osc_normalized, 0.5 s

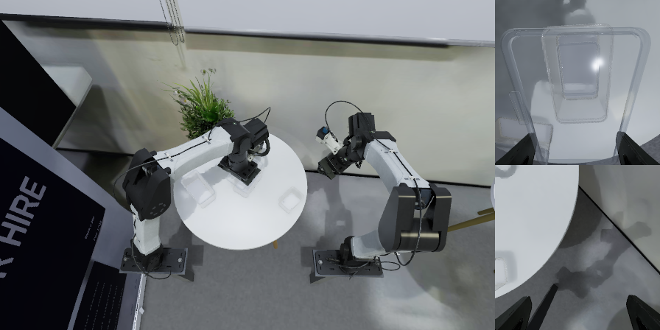R 312 -271 102, 28 25 -93, 66 -75 -1, 92. L 257 34 107, 1 -1 -100, -59 -81 0, 75. Camera -132 -14 886, 48 3 -87, 2 -100 -2

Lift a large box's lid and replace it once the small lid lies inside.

[-0.001, 0.001, -0.004, 0.000, 0.000, 0.000, -1.00, -0.001, -0.002, -0.003, 0.008, 0.007, -0.001, -0.39]
